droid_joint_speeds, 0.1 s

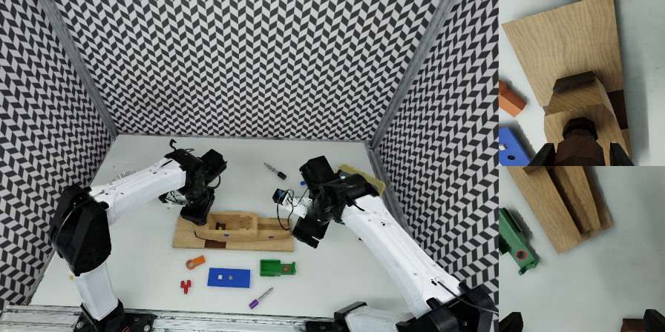R joints 23 73 69 -69 0 -41, 238 -201 176, 24 10 -97, 88 -44 17, 91. L joints -36 105 87 -71 -1 -113, 282 102 109, 1 0 -100, 97 -22 1, 42. Camera -110 -51 817, 65 2 -76, 4 -100 1

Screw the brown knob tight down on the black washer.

[0.00, 0.00, 0.00, 0.00, 0.00, 0.00, 0.03, -0.01, -0.02, 0.01, 0.00, -0.03, -0.05, 1.00]
